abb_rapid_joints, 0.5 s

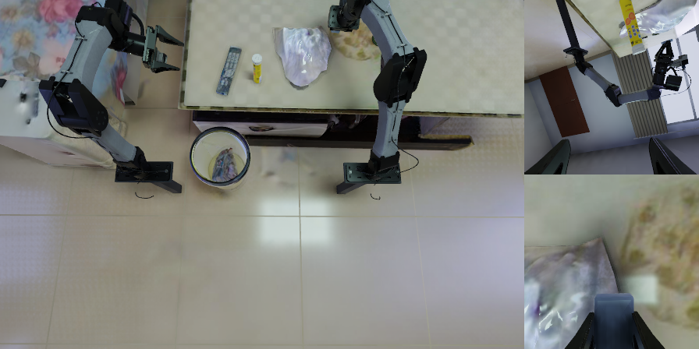R joints 18 128 125 -63 4 20, 509 -278 574, 42 7 -90, -2 -100 -9, 31. L joints -6 97 90 -80 72 -76, 292 239 698, -8 -95 -31, 94 -18 28, 71. Camera -222 -12 1409, 21 0 -98, 1 -100 0
T_ROB_R: MoveAbsJ [17.8,127.5,125.4,-62.8,3.7,19.5], vmax, fine, tool0;
T_ROB_R: g_MoveTo 31.3;
T_ROB_L: MoveAbsJ [-5.9,97.1,90.1,-79.9,71.9,-75.7], vmax, fine, tool0;
T_ROB_L: g_MoveTo 70.5;

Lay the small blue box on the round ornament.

T_ROB_R: MoveAbsJ [11.2,130.4,123.6,-59.8,3.4,10.6], vmax, fine, tool0;
T_ROB_R: g_MoveTo 0.0;
